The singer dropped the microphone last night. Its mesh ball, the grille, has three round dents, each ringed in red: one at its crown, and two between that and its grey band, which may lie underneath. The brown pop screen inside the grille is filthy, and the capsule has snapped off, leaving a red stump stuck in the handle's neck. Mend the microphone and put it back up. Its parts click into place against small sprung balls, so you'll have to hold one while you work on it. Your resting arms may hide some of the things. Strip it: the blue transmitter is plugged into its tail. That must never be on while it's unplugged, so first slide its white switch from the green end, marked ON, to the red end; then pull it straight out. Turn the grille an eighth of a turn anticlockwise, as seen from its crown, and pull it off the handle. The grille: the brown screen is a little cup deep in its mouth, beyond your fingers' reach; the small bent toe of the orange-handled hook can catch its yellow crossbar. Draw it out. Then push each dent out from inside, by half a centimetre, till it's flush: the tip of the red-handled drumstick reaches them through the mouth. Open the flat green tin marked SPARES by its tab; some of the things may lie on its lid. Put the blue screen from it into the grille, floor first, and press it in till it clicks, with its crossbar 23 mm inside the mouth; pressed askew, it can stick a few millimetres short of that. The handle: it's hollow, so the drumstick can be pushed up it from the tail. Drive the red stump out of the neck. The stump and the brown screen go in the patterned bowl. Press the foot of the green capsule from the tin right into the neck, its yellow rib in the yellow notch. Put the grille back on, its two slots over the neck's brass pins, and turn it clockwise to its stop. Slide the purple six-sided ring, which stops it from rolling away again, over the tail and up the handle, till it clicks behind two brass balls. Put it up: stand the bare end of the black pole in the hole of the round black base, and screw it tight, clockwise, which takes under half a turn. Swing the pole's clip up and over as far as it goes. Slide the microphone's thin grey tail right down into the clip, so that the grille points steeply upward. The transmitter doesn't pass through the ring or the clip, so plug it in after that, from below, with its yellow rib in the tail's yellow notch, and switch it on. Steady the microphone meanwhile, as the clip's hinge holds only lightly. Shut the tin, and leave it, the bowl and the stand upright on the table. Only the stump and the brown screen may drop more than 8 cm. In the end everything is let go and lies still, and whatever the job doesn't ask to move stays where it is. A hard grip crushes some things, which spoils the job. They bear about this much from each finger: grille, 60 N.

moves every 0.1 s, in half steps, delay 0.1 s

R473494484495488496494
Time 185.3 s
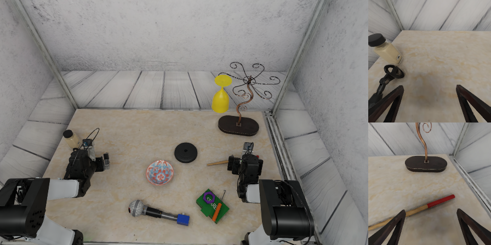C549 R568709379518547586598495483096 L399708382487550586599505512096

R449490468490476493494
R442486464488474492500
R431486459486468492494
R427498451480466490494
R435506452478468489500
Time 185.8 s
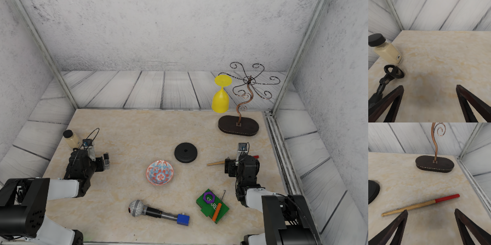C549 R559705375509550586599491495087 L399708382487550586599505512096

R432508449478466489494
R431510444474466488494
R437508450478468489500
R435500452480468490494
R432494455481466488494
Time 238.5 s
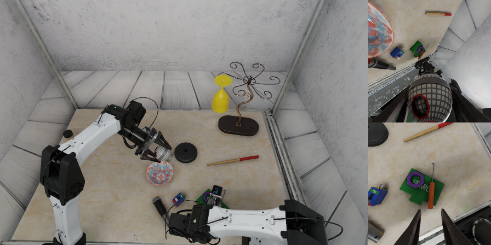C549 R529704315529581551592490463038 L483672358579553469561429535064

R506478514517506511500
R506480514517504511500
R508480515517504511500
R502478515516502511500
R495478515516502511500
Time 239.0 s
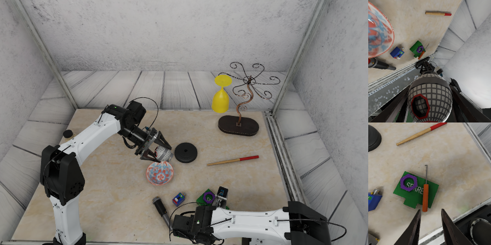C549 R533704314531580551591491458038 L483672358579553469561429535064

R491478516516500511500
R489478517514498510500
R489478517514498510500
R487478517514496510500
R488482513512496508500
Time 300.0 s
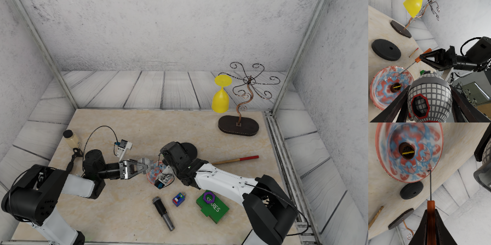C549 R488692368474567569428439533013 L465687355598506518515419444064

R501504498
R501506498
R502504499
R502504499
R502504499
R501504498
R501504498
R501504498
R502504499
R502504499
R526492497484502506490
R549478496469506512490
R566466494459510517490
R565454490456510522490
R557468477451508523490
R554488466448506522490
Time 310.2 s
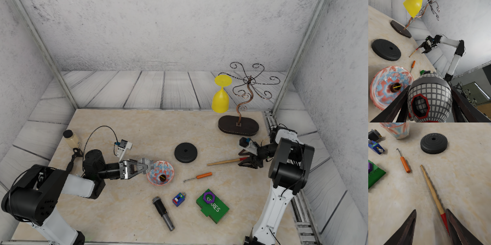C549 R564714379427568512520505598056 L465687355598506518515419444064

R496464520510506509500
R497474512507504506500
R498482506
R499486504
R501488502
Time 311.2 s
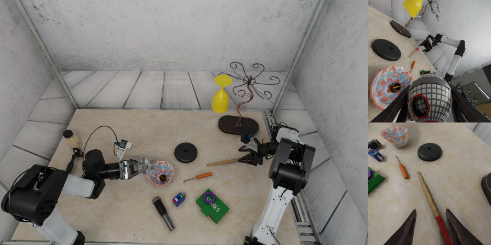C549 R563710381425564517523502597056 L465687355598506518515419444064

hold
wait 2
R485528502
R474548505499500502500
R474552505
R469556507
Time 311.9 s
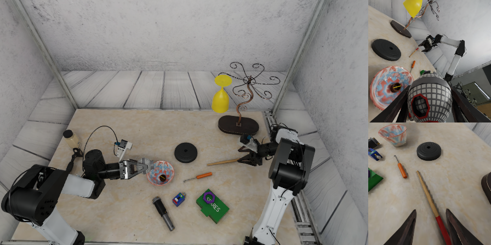C549 R562712381425564517524501597056 L465687355598506518515419444064

R470556510
R471560508498500506500
R474556505498500506500
R476556503496500505500
R477554500496500505500
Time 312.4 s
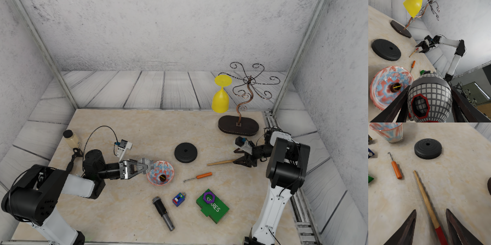C549 R559717383426564519524499597056 L465687355598506518515419444064

R477552500494498507500
R478552498494498507500
R478552496494498507500
R478550496494500505500
R479546494494500505500
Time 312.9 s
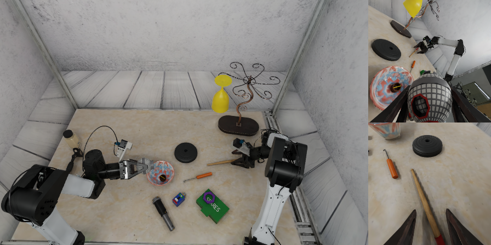C549 R557721384426564519523498597056 L465687355598506518515419444064

R481542492492500506500
R485538494494498507500
R486536492492498506500
R486534492493498504500
R487532494494498505500
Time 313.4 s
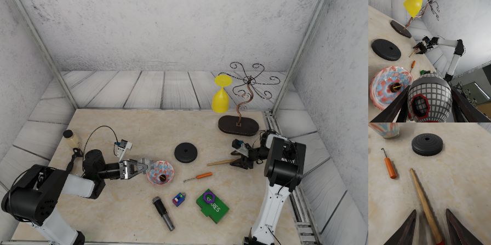C549 R556723384425564519524499597056 L465687355598506518515419444064

R489526495494498505500
R491518495
R497514495
R499514496
R502514494
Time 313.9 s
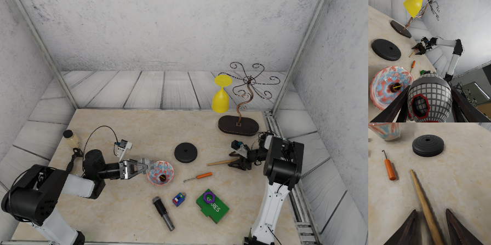C549 R554725384423561518524501597056 L465687355598506518515419444064

R502514494
R502512494497500495500
R502512494497500495460
R502512494497500495460
R505512497500498494463
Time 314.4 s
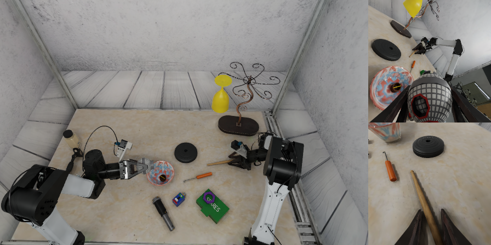C549 R554724384422560518524502597027 L465687355598506518515419444064

R507514496498500491483
R509514496498500491489
R509512496498500493490
R509512496498500493490
R509512496498500493490
R509512496500500494490
R509512496500500494490
R509512496498500493490
R509512496498500493490
R509512496498500493490
R509512496498500493490
R509512496498500493490
R509482496500500494490 L504490507486500498490
R507452496500500494490 L506480514473500494490
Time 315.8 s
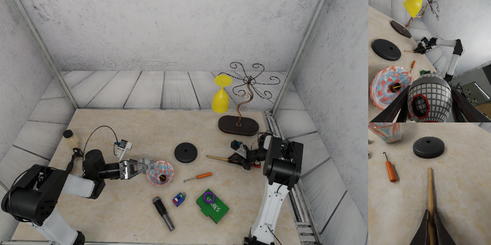C549 R553724384422560518524502597011 L465687355598506518515419444064

R507444496498500493490 L508476517471500493490
R496418493500496492490 L510466522465500492490
R481394494506494495490 L514464523457500490490
R482396499509496498490 L511470520465500492490
R468392497512494501490 L509472519465500492490
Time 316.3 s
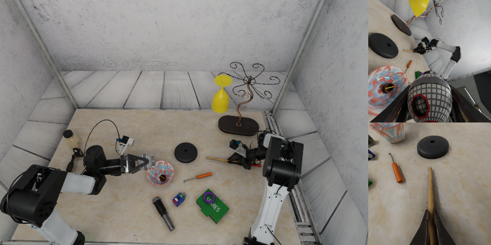C549 R552720381424563513521505598011 L466683358598505517512409460064

R457396491512494501490 L507474519465498492490
R442394485510492503490 L510470522463498491490
R454408486510494503490 L508474517473498494490
R453410484507494504490 L509474517473498494490
R452412480507496506490 L509472519469498493490
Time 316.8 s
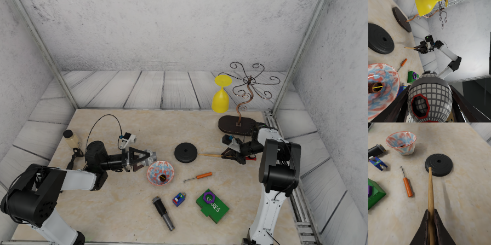C549 R543709380424564511514499599011 L468680360599504516508403478064

R441402474507494506490 L510468524467498492490
R452412478507494506490 L506474521474498495490
R454408480508494507490 L506476521473496494490
R452408480508496507490 L509478519471496493490
R440396478510494507490 L512472522469496493490
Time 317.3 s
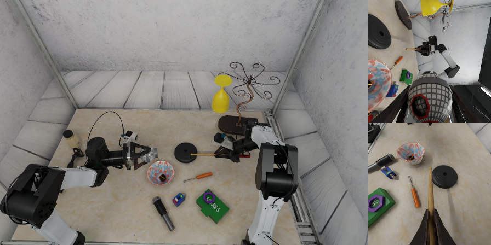C549 R534701376424564506507499600011 L469676363599504515505400495064

R451404482510494507490 L509476519479496494490
R451404482510494507490 L517482520485496495490
R451404483508494507490 L526490518490496497490
R445394482510494507490 L532490518
R453398484512494508490 L525494520
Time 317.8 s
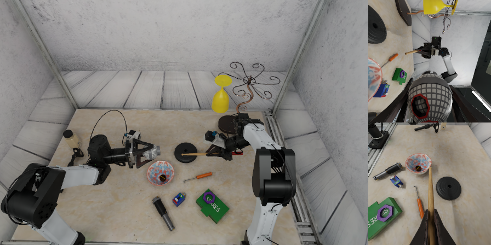C549 R523693373423564502500498600011 L472673363599502514502400504064

R463404485512498508490 L513502520496494501490
R470414487510498507490 L506506521496494501490
R470418487510498507490 L503506520496496501490
R472418490512498508490 L503504518
R478420489512500508490 L503504518
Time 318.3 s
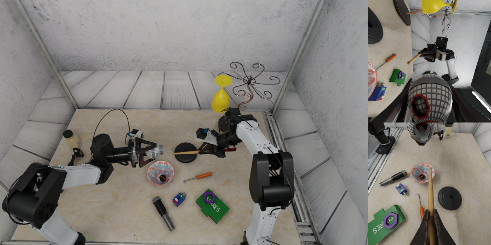C549 R515685370423564499495496600011 L474672364599502515502400505064

R484424491512500508490 L504504516
R485426494513500506490 L502504513
R485428494513500506490 L500504508
R486428492513500506490 L501500504
R486428492512498508490
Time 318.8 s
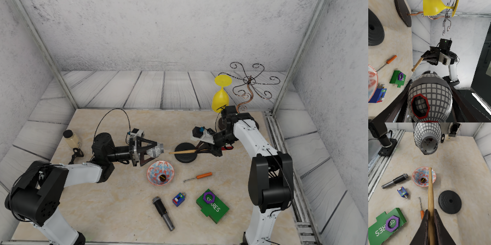C549 R512682369423564498494496600011 L475673366599503516502400506064

R492432493512500508490
R495436494512500508490
R497442495512502508490
R497442495512502508490
R497442495512502508490
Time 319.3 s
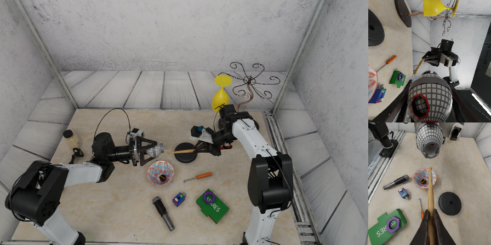C549 R510681369423564497493496600011 L475673366599503516502400506064

R497442495512500508490
R497448497510500507490
R496464499507500506490
R497484497
R499496498
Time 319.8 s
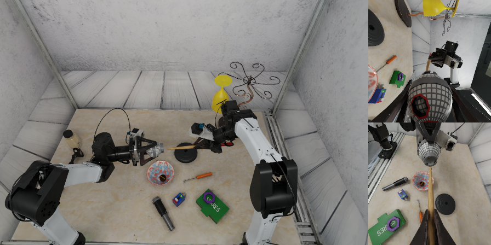C549 R510674369422563502494489599011 L475673366599503516502400506064

hold
hold
hold
hold
R501502502
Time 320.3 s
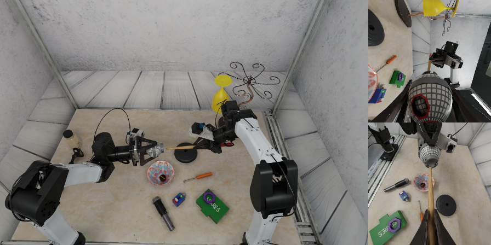C549 R510673368421562501494490599011 L475673366599503516502400506064

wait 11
R501504502 L501502498
R503504503 L501502496
R503504503 L502504494500502500490
R502504501 L502504492
R502504501 L502504492
R502504501 L502504494
R502504501 L499504496
L499504496
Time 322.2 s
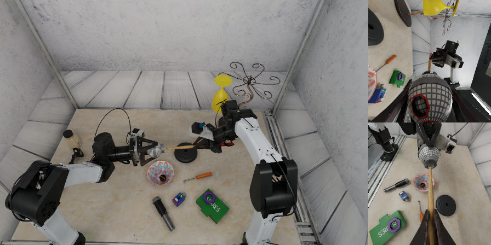C549 R510673368421562501493490599011 L475673366599503515502400506064

L499504496
L499504496
L499504496
L499504496
L499504498
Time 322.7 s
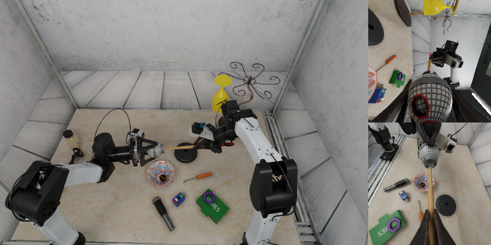C549 R510673368421562501493490599011 L475673365599503515502400506064

hold
hold
hold
L506502502
L510502501
L516502503
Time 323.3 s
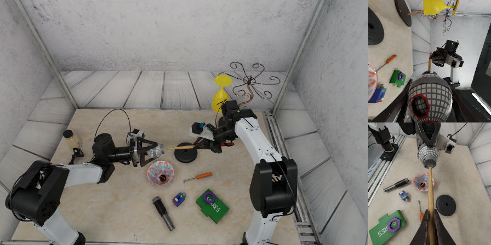C549 R510673368421562501493490599011 L475674365599503515502400506064

L515500505501502498490
L517498507
L516494511
L518486509
L519482512
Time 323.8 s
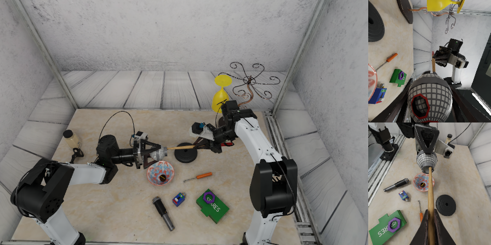C549 R510673368421562501493490599011 L478676364599503513502400508064

L519482512
L519484514
L518486516
L519486514
L521486514
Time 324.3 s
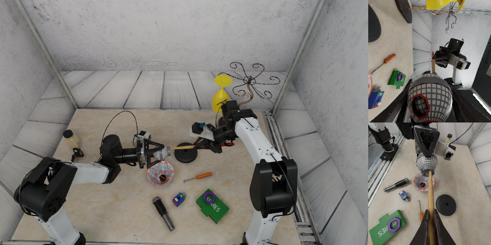C549 R510673368421562501493490599011 L482676365599503513502400507064

L523486515
L525486516
L527486516
L525486516
L524486517
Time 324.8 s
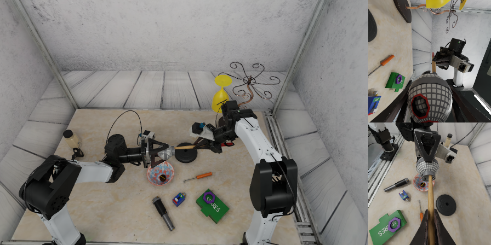C549 R510673368421562501493491599011 L486676365599503513502400507064

L525486516
L525486516
L525486514
L526488510
L524490509
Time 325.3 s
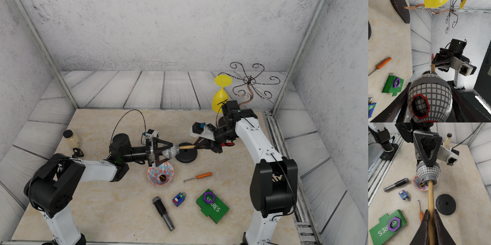C549 R511673368421562501494491599011 L490676366599503513502400506064

L524490511
R492496498501500502490 L520488510
R485494494501496504490 L519488506500502500490
R480494490500494506490 L519490499
R475490484498494508490 L522488496
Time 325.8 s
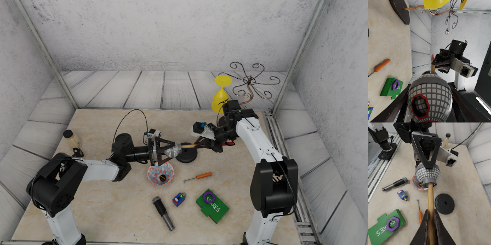C549 R511673369421562502495489599011 L492676367599503515502400506064

R470488483499492510490 L525488493501506498490
R468486482499492512490 L526488491501508498490
R468486480497492512490 L526488491501508498490
R468486480497492512490 L524486490502508499490
R468484480497492512490 L524484490502508499490
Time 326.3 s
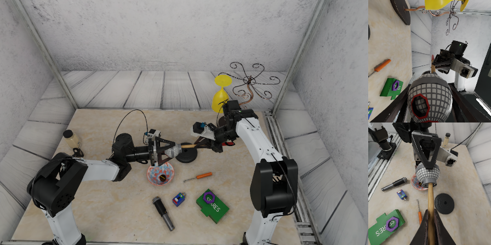C549 R511674370422562503495489599011 L492676368599503516502400507064

R468484480497490512490 L524484490502508499490
R469484478497490512490 L524484490502508499490
R468484480497492512490 L524484490502508499490
R468484480497492512490 L524484490502508499490
R468484480499490512490 L524484490502508499490
R476488483498494508490 L514486496502506499490
R485490487498496506490 L502486499502504499490
R491494489497498503490 L493488502
R494498492498498501490 L486488504502502501490
R494496492 L488484507
R496496493 L492482512
R496498493 L495480511
R496498493 L497480510
R498498493 L505480506
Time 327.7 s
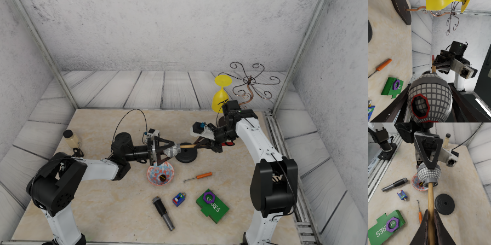C549 R511673369421562502495489599011 L491676368599504515502400508064

R498498493 L512480503
R498498493 L517480505
R497498495 L519480506
R492496493499498502490 L520482504504502499490
R486492492501496504490 L516486501
